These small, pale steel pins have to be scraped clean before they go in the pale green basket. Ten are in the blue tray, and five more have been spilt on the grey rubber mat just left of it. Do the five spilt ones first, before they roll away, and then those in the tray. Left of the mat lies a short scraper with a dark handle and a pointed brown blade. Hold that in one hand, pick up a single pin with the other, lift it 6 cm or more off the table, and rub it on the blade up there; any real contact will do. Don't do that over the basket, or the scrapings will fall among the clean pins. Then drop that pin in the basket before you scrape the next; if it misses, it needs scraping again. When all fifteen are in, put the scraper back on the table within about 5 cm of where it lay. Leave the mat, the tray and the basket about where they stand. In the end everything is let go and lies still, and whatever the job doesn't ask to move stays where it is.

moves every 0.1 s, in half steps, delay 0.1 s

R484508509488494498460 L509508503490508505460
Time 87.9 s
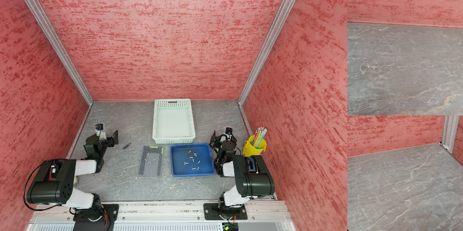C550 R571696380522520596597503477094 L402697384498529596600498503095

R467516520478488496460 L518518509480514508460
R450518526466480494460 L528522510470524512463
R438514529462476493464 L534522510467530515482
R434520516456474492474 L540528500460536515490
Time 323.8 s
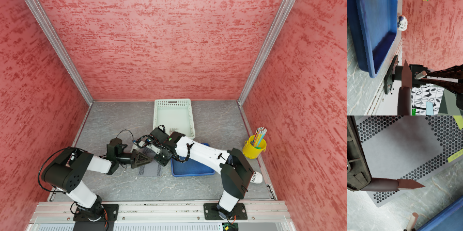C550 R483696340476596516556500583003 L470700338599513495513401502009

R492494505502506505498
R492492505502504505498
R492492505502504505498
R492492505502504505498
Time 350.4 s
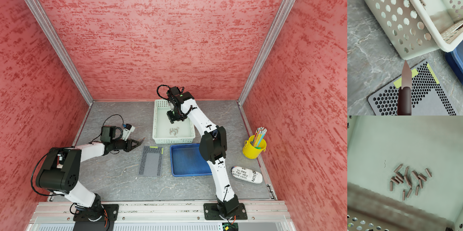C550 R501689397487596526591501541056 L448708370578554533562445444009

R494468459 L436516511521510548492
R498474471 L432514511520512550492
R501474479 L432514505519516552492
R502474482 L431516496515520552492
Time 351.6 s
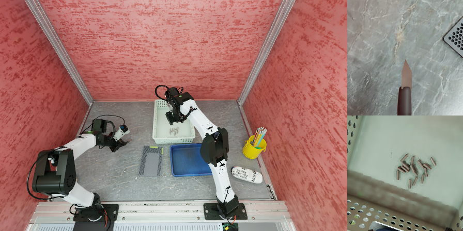C550 R501686393488596525592501539056 L426710372548581534561496421009

R497484490 L484526498498498506492
R499484491 L484532498496496505492
R499484491 L487536495494496504492
R497484490 L488540491492496504492
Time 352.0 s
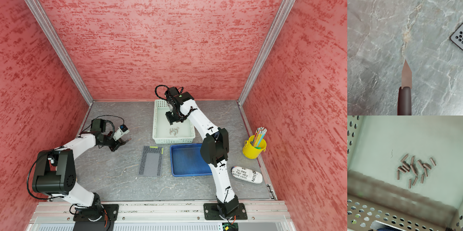C550 R501686393488596526592501539056 L425710374547580536561500421009

R497484490 L489540490492496504492
R497484490 L489536490492496504492
R497484490 L489534490492496504492
R497484490 L491532490492496504492
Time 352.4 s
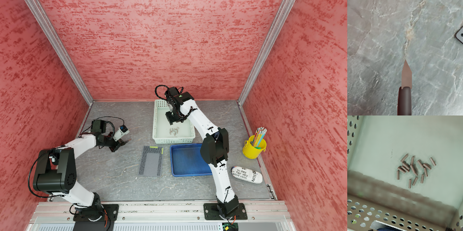C550 R501686393489596526592501539056 L424711374547580537562500421009

R497486490 L491530488492496504492
R499486491 L492530486490496503492
R500488494 L492530486490496503492
R500488494 L492528486490496503492
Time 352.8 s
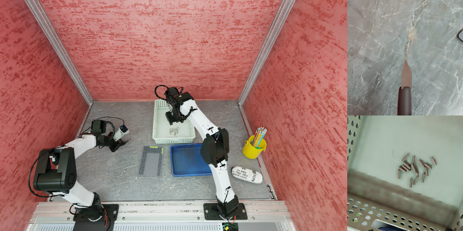C550 R500685392488596526592501539056 L424712375547580537562501421009

R500488494 L493528485490496503492
R500490494 L493528485490496503492
R500490494 L493528485490496503492
R500488494 L492528486490496503492
R499488496 L492528486490496503492
R499488496 L492524486490498503492
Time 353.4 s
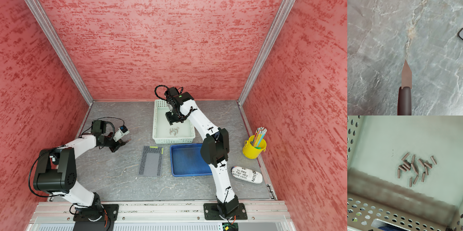C550 R501685392489596526592501539056 L424713374546581537562501421009

R499488496 L493520489493498502492
R499488496 L493518489493498502492
R499488496 L495518490493498502492
R499488497 L495518490493498502492
R498492499 L495518490493498502492
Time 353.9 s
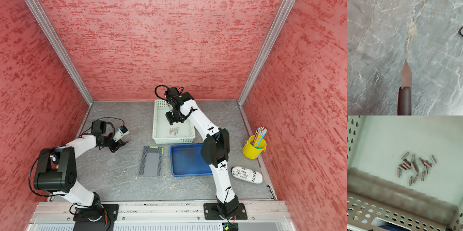C550 R501684392488596526592501539056 L423713374546581537562500422009

L495518490493498502492
L495518490493498502492
L495518490493498502492
L497516490493498502492
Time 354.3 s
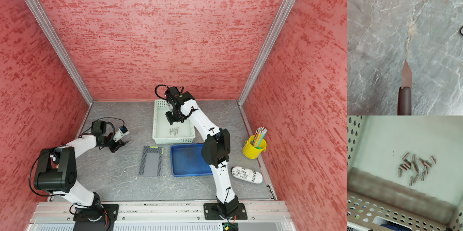C550 R501683392488596527592501539056 L423714374546581536562500422009

L496512492
L498506495
L499504496
L499504496
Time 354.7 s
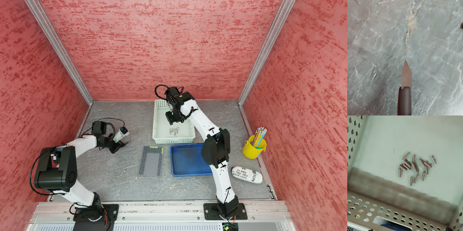C550 R501683392488596527592501539056 L423715373545582535563499422009

L499502496
L499502496
L499502496
L499502496
L499502496
L499502496
L501502496
L501502496
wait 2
L501514498
L501526498
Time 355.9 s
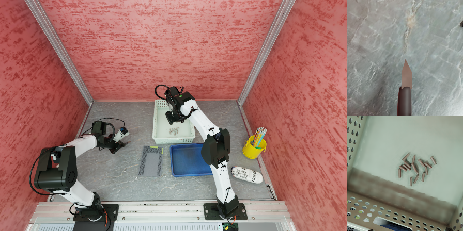C550 R500683392488596527592501539056 L423715373545582535563499422009

L500530500
L501528504
L500516513506500500492
L501510515508500501492
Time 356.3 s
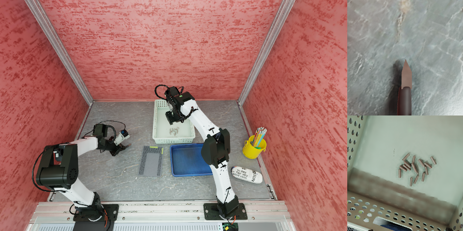C550 R500683392488596527592501539056 L423721371545583532563496422009

L501506515508500501492
L500502513506500500492
L501502509
L502502507
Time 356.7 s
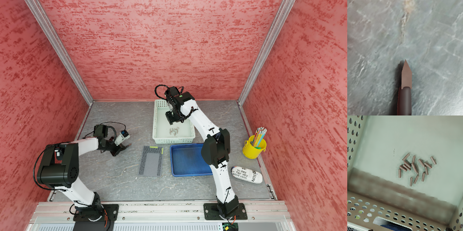C550 R500683392488596527592501539056 L423722372545583534563498422009

L502502505503500499526
L501502504503500499526
L501502504503500499520
hold
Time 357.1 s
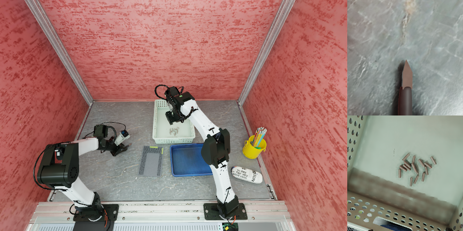C550 R500683392488596527592501539056 L423722372545583534563498422033

L501500503
L501502503
L499480502
L497456501
L491416495
L487376495
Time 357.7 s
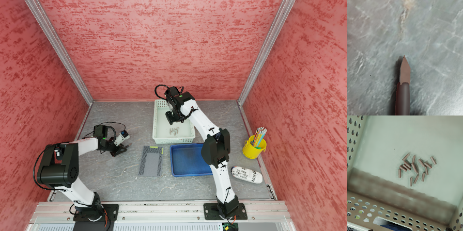C550 R500683392488596527592501539056 L422721371545583533563496423034

L478354490506502500500
L475356476
L480392463497504497500
L488420457493506495500
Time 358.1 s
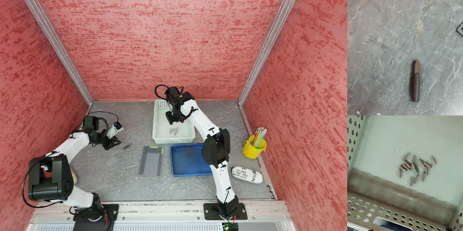C550 R500683392488596527592501539056 L417700372543582538565502424034

L500452464493506495500
L506468477497506497500
L509476488501506496500
L508474496505506498500
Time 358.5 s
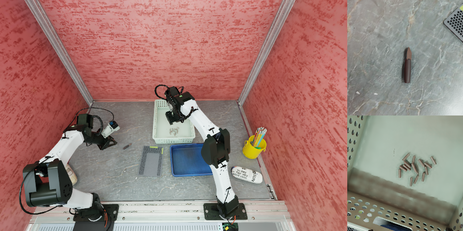C550 R500683392488596527592501539056 L415696368543584533565497424034

L508472501508504496500
L507472505508504496500
L507470505508504496500
L507472505508504496500
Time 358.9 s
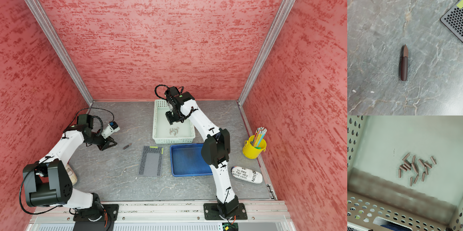C550 R500683392488596527592501539056 L415696367543584532564496423034

L506470507510504497500
L506472507510504497500
L506472507510504497500
L506472507510504497500
L506472507510502497500
L506472507510502497500
L506474507508502496500
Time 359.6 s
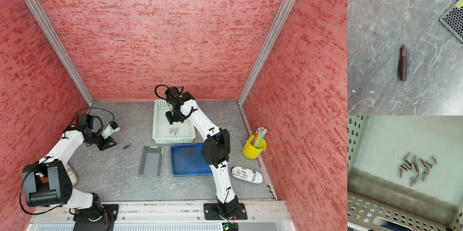C550 R500683392488596527592501539056 L416695366544584532564496423034

L505476508508502496500
L505478508507502498500
L504480506507502498500
L504480506505502498500
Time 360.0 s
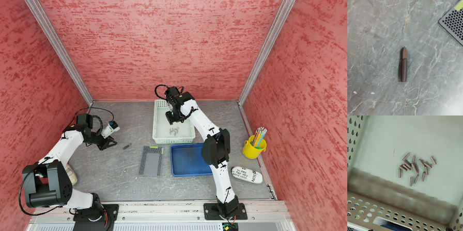C550 R500683392488596527592501539056 L416695367544584533564497423034

L504480506505502498500
L504480506505502498500
L504482506505502498500
L505484504505502498500
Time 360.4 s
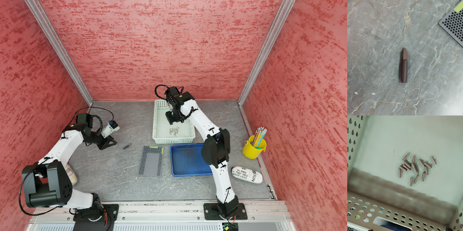C550 R500683392488596527592501539056 L416694367544583533563497423034

done
